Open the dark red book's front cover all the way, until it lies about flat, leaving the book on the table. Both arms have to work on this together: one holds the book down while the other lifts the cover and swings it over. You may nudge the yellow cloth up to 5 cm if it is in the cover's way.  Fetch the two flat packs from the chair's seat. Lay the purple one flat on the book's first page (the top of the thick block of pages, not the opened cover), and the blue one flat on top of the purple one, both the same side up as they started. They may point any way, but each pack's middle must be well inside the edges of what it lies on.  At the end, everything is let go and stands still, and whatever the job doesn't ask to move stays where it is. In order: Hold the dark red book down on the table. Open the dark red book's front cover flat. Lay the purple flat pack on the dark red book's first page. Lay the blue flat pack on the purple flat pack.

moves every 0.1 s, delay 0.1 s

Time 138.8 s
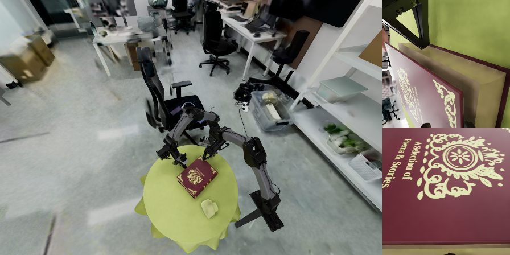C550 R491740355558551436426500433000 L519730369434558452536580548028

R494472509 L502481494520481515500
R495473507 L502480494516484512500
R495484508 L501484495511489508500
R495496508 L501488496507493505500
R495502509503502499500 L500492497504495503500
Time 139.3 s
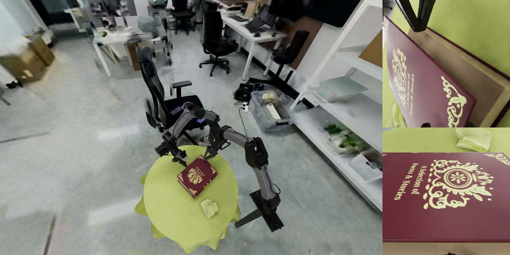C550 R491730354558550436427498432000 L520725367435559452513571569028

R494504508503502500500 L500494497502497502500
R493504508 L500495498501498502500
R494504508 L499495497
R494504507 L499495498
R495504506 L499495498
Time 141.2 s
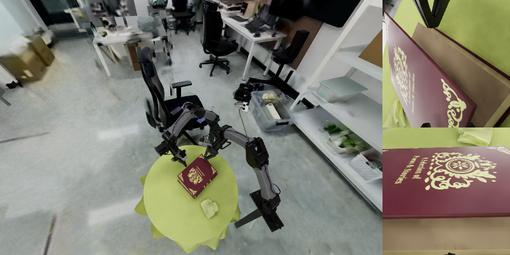C550 R490730356558551437426500433000 L520723367434558451508570571028

R513499473499497500500 L500496495504496502500
R518505472 L501497497504496502500
R516518479502499497500 L503500498503497501500
R508523484 L505503499503497500500
R502527489 L505502500503498500500
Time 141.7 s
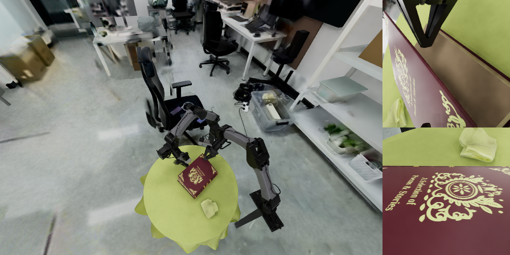C550 R495728350560551439428500430000 L519721365434557451503567574028

R500530491 L505501499503498500500
R500529491 L505501499503498500500
R500528492 L505502499503497500500
R501527493 L506502498505496501500
R501526493 L507501498506495502500
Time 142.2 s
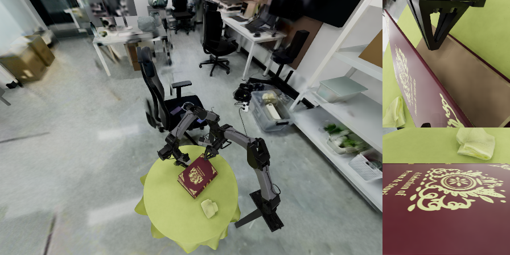C550 R495730349559551437428499431000 L519719365434557451499564576028

R501525493 L511494494511490506500
R501524494 L514489491516486510500
R501524494 L521484484524484515500
R501523494 L527482479529483518500
R502520494 L531485476536484520500
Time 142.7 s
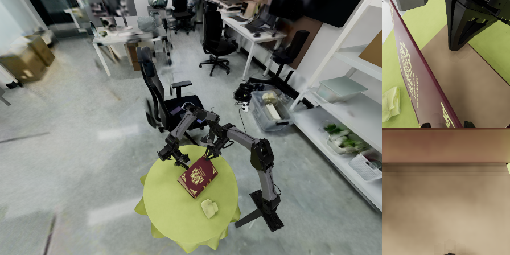C550 R495732348559551438428499431000 L522712360434557452480549585028

R501511495 L530488481542486522500
R500505497 L532496483547487522500
R500505498 L533501487550489521500
R500505498 L532509490550490517500
R500505498 L530515492550492514500
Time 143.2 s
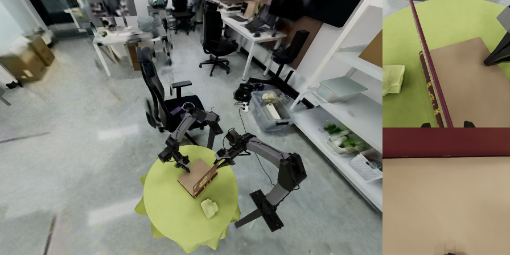C550 R495735348560550438428501431000 L535702342425556465455496589028

R500504498 L529524494548493509500
R500505499 L530530495547495506500
R500505500 L529535497545498502500
R500504500 L528539499543500500500
R500504501 L525542502539502498494
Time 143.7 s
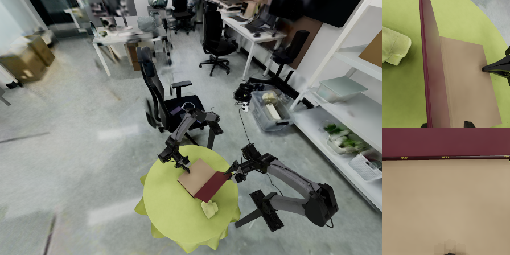C550 R495735347560549437428500431000 L547707328419557485450445567028

R500504501 L523544505536503496494
R500504501 L520544509532505495505
R500504501 L518544511530506494508
R500504501 L514541515526508493512
R500503501 L512538515523508493508
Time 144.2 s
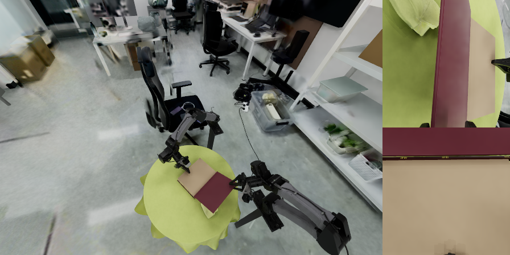C550 R495735347560550437428500431000 L556721321419558505449424541031

R500503501 L510531519519509494510
R500503501 L509526521516510495506
R500503501 L507520522514509495507
R500503501 L506517521513508496500
R500503501 L505512521510508497500
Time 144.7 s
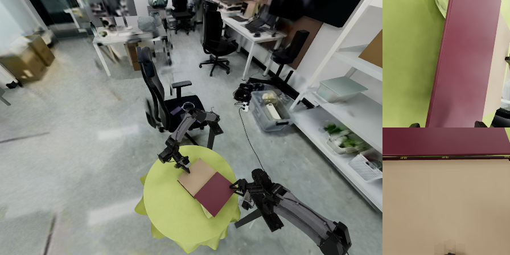C550 R495735347560550437428500431000 L558731319421560514446421530046

R500503501 L504509521509508498500
R500503501 L503506521508508498500
R500503501 L503505521508508498500
R500503501 L503505521508508498500
R500503501 L503505520508508498500
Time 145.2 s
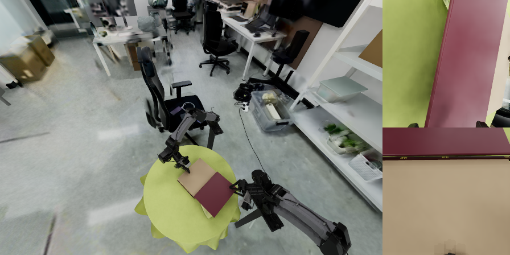C550 R495735347560550437428500431000 L559732320422560516445421528047

R500503501 L502503519507507499500
R500503501 L500499516506505500500
R500503501 L499497512505504501500
R500503501 L498496508503502501500
R500503501 L499497505
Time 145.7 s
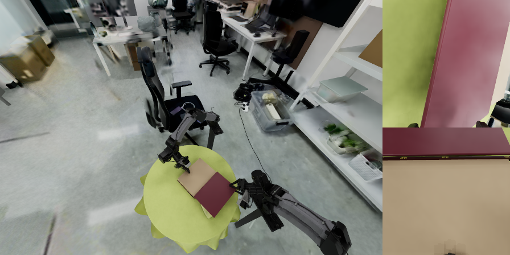C550 R495735347560550437428500431000 L560734324424561523445421526047

R500503501 L499498501
R500503501
R500503501
R500503501
R499493502501500501514 L506500500496502501500
R498482503501500501508 L511502500493505502500
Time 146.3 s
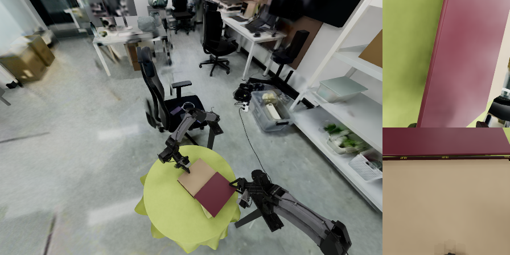C550 R495735347560550437428500431002 L560733325424560525446420526047

R496465510501502500516 L516504498490506503500
R494448518501505498509 L517506492488504504500
R487444541502518497520 L506499491484501503500
R482439563502530497514 L495491489480497503500
R471439579500543499518 L478476493478493504500
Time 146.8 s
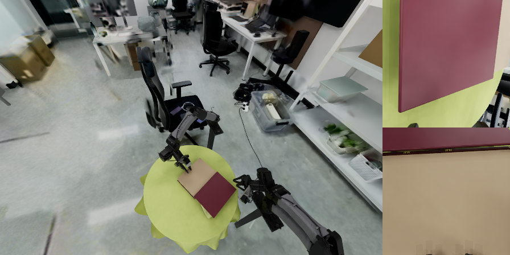C550 R496734353556556439424506436028 L566734330426560531453422541047

R457442576497550504512 L469462501478494505500
R455453572496553506517 L462455505478494505500
R457461570497554506512 L461453508478496505500
R458464571498555506517 L462455507478496505500
R457464573499556506512 L465458504477496504500
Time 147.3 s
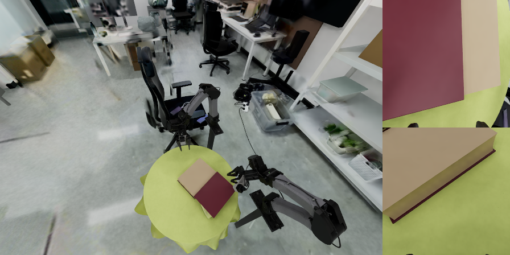C550 R487726388510564424401510495056 L554720335423563511452431555047

R458464577499556507517 L473468497478496502500
R461468581500556506512 L480474491480497502500
R466471585500556505515 L490486485483497500500
R471474587501556504509 L496494482486497499500
R477476587500556504510 L499498482489497499500
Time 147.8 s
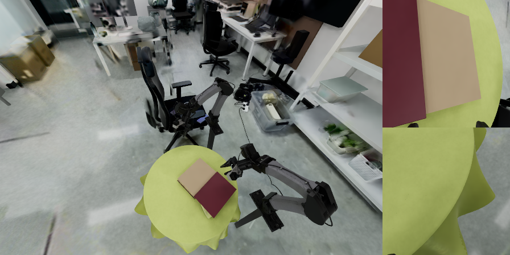C550 R474721420458570443422504562082 L545710340421561501454439564047

R482479587500556503506 L499498483491497499500
R489482585500556501505 L498497484492497500500
R494484584499557499500 L498497485492497500500
R501486581498557498500 L499497488493497500500
R503484580498558499500 L500498492495498500500
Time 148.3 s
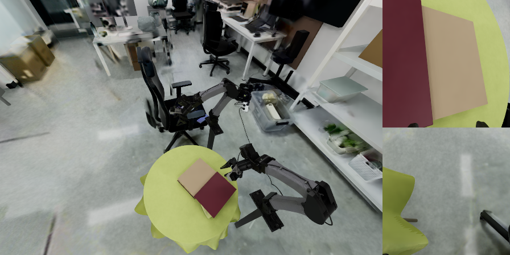C550 R467720451435575487481500598091 L544710338421561497453442567047

R503480580498558501500 L501500494497499499500
R502479581499559502500 L501502496
R506485585498560502500 L501501498
R510489588498560503500
R513494591497559504500
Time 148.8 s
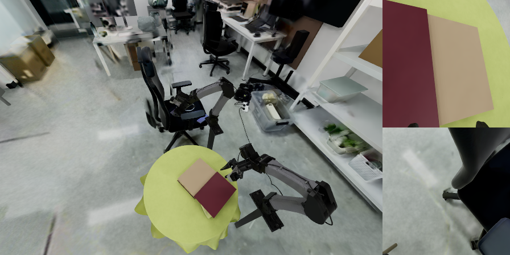C550 R468722481449580532550497587091 L544710335421561493452445568047

R515497591496558505500
R516500590496557507500
R517502588496557508500
R517503586497556508500
R517504585497555508500
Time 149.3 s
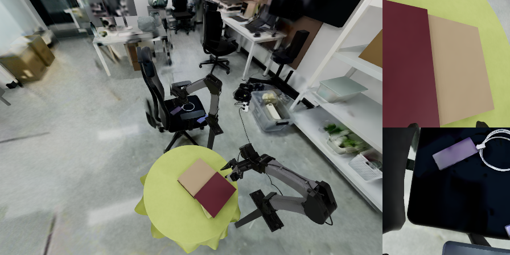C550 R472730516484583553595498531091 L544710335421561493452445568047

R514512581498550507500
R513519577498545506500
R507533564498533504500
R500541555499524503500
R493547546500514503500
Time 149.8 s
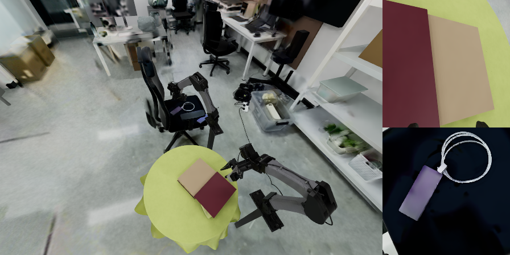C550 R472746546511585551597501477091 L544710335421561493452445568047

R485549545502509504500
R481547546503506505500
R477545550505505507500
R480538548505504507500
R485534543505503507500
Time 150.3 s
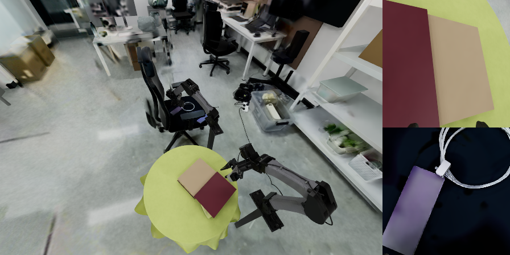C550 R466777559518586547595497469091 L544710335421561493452445568047

R490520536504502506500
R492509531503502506500
R494494526503501505500
R495484522503501505500
R498480519502501505500
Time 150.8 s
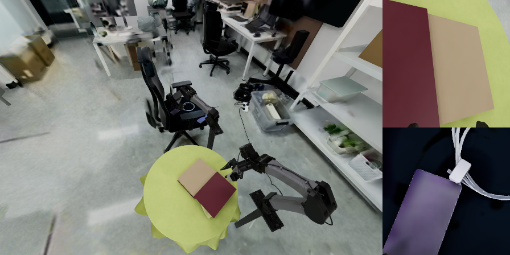C550 R463792565518586549594499467091 L544710335421561493452445568047

R499480518502501504500
R499480518502501504500
R499480518502501504500
R499482516502500504500
R497484511501500503500
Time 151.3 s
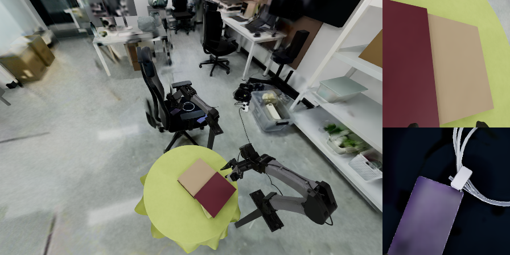C550 R464791567517585549594500466091 L544710335421561493452445568047

R493485506501499503500
R490485503501499503500
R492487501501499503500
R493488501
R496491501
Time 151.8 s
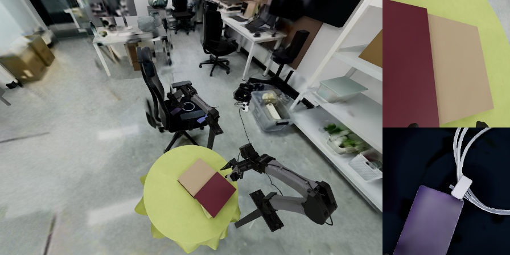C550 R464789570516585550594502466091 L544710335421561493452445568047

R499497499
R502503498
R503506497
R503506497
R503506497
R503506497
R503505498
R503505498
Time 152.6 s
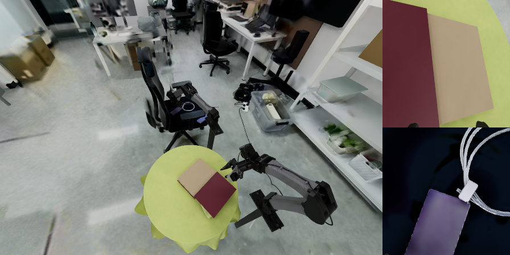C550 R463786570514585551594504466091 L544710336421561494452445568047

R502504498
R502504498
R501503499
R501503499
R501502500
R501502500
hold
R500502499
R500502499
R500502500
R501502500
hold
R500502500
R498510503
R495518506
R492531510
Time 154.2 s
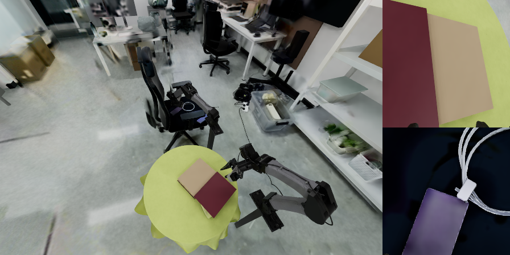C550 R463787571514585551594504466091 L544710336421561494452445568047

R491540511
R496540507
R501535503497501497500
R504526499496500497500
R504521498497500497500
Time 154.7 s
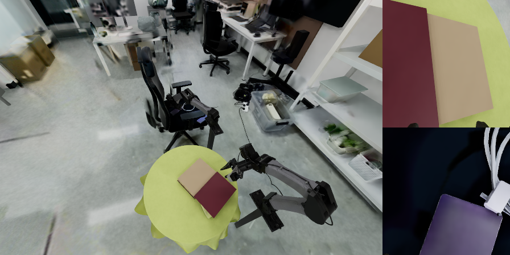C550 R458800576512584553594508466091 L544710336421561494452445568047

R506517497497500497500
R507516497497500497500
R507513497497500497500
R507509497497500497500
R507507497497500497500
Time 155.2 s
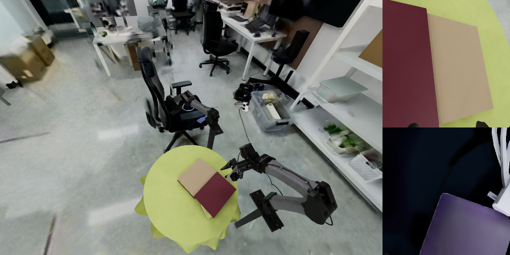C550 R457804576512584553594508466091 L544710336421561494452445568047

R507506497497500497500
R507506497497500497500
R507506497497500497500
R507506496497500497500
R506505497497500498500
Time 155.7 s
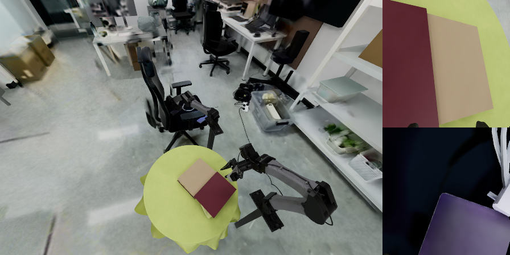C550 R458804576513584552594506466091 L544710336421561494452445568047

R504503498
hold
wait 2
R498499501
R499499501
hold
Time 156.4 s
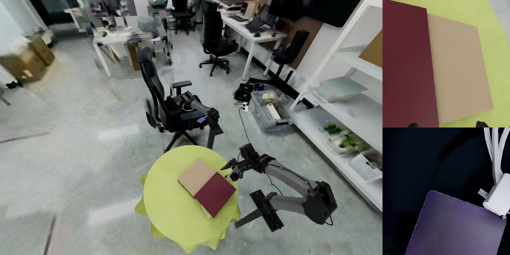C550 R459806575515585550594504466091 L544710336421561494452445568047

hold
hold
R499500500501500500460
R499500500501500500460
R499500500501500500472
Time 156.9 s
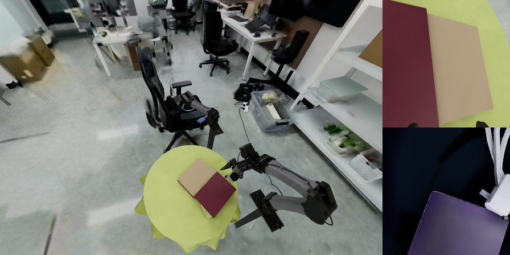C550 R459805575514585550594504466071 L544710336421561494452445568047

R500500499500500500474
R500500500500500500474
R500500499500500500474
R501490496
R503480492
R506463486
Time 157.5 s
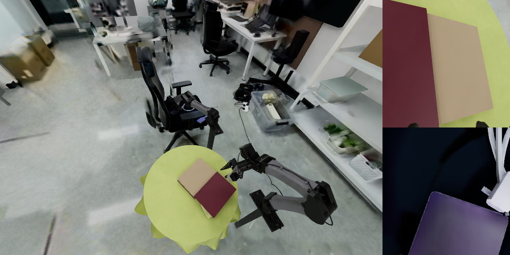C550 R460805575514585550594504466070 L544710336421561494452445568047

R505445485
R501426488503501503490
R492408494507501506490
R487394496510501509490
R487390492510501510490
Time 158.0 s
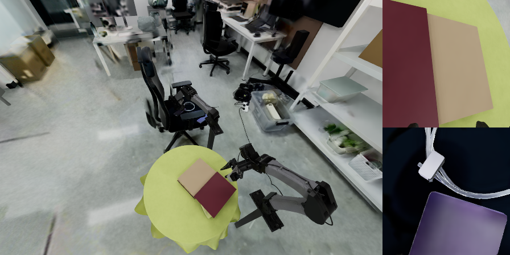C550 R471793563522588543594493466069 L544710336421561494452445568047

R496393484509501508490
R504397477508502507490
R513402470506502505490
R518403466505502503490
R518408457504498502490
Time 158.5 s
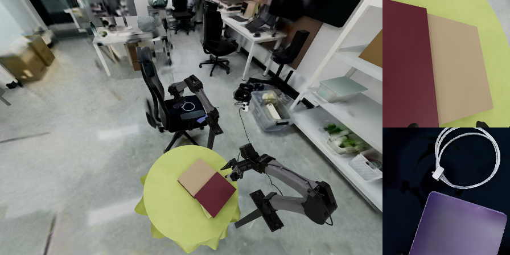C550 R472758554515587548595502467069 L544710336421561494452445568047

R517414448504493501490
R513428433504485499490
R508441424503478498490
R504451419503471497490
R502457419503468497490
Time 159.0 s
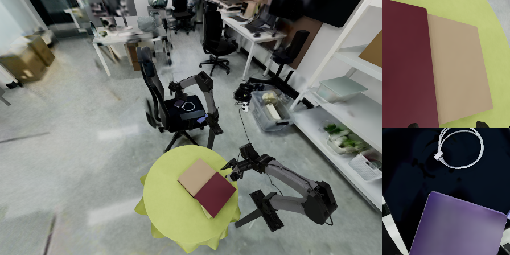C550 R476733529505586551599503485069 L544710336421561494452445568047

R501459420503467498490
R501460419503466499490
R502464418502465499490
R505468416502464499490
R507475415501461499490
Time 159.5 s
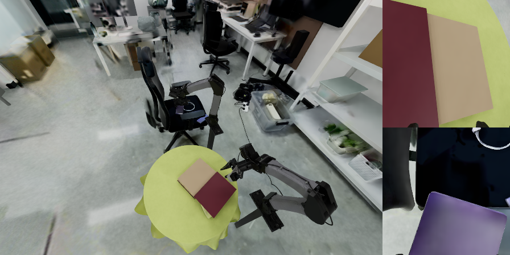C550 R474720495482585550595501532069 L544710336421561494452445568047

R508480415501459498490
R509486415500455499490
R508489415500453500490
R510492416500453500490
R509492416499454501490
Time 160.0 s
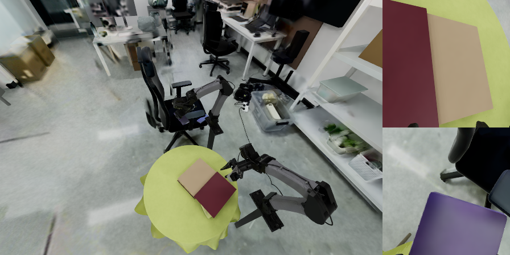C550 R475715459460586532559498581069 L544710336421561494452445568047

R510492417498457502490
R510491418497459503490
R509490418496463505490
R508489417495465505490
R507488415494468505490
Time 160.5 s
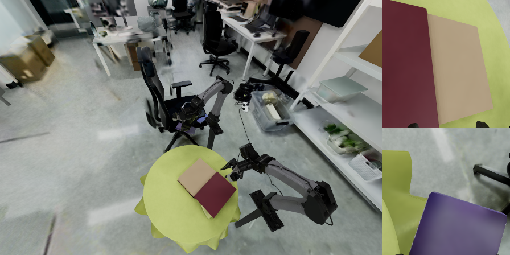C550 R482717427453588508505494600069 L544710336421561494452445568047

R506483413492470506490
R506479411490470506490
R508479411490470505490
R510480411490470504490
R512480410489470504490
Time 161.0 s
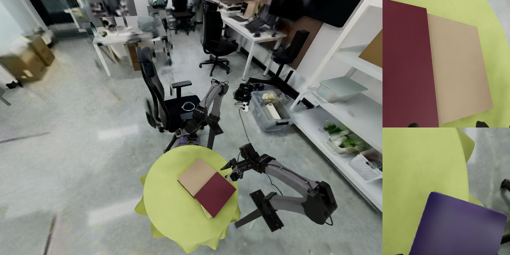C550 R488718398456589489465494593069 L544710336421561494452445568047

R514480409489469504490
R515479408489469503490
R516478407489469503490
R517478407489468502490
R519481410489469502490
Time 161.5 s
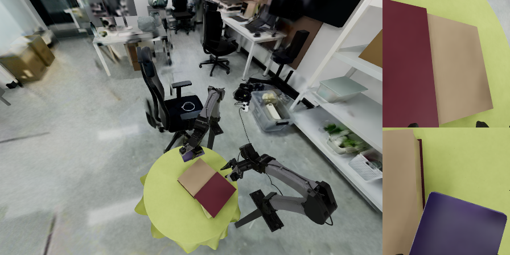C550 R495719367465589472432497574069 L544710336421561494452445568047

R520483412490469501490
R518496427490474501490
R516508442491479500490
R512517464492486500490
R507516471491491501490
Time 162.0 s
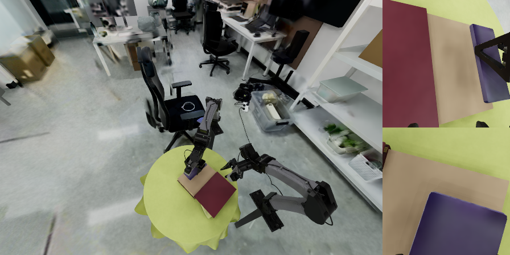C550 R500725343477590462413499550069 L544710336421561494452445568047

R505507475489494502490
R505504478490496501490
R505502479490497501490
R504501480491497501490
R505502482491497501490
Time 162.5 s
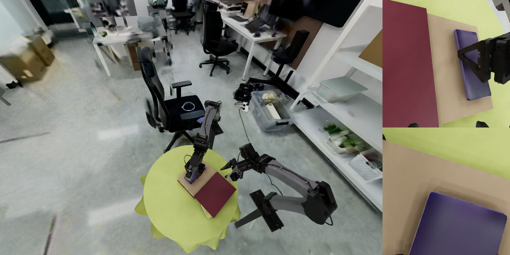C550 R500733341478589460412499547069 L544710336421561494452445568047

R505503483492497501490
R506502485493497500490
R506501486494497500490
R506501487494497500490
R506501488495497500490
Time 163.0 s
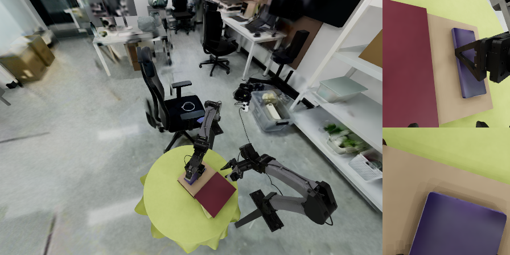C550 R500734340477588458411499546068 L544710336421561494452445568047

R506501488495497500490
R506501488495497499490
R506501489496498499490
R506501492497498499490
R505501495
